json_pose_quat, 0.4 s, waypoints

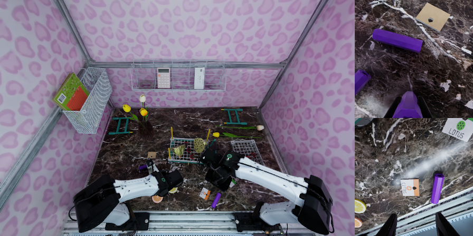R 141 -108 117, -2 7 -100, -56 -83 -4, 46. L 201 192 42, 56 32 -76, 49 -87 -1, 19. Camera -81 59 886, 63 1 -77, 0 -100 -1
{"right": {"position": [0.141, -0.108, 0.117], "rotation": [0.029, -0.955, 0.294, 0.020], "gripper": 0.046}, "left": {"position": [0.201, 0.192, 0.042], "rotation": [0.093, -0.909, -0.236, -0.330], "gripper": 0.019}}

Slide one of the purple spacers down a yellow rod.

{"right": {"position": [0.095, -0.121, 0.064], "rotation": [0.041, -0.949, 0.301, 0.079], "gripper": 0.045}, "left": {"position": [0.202, 0.188, 0.081], "rotation": [0.085, -0.908, -0.239, -0.333], "gripper": 0.000}}
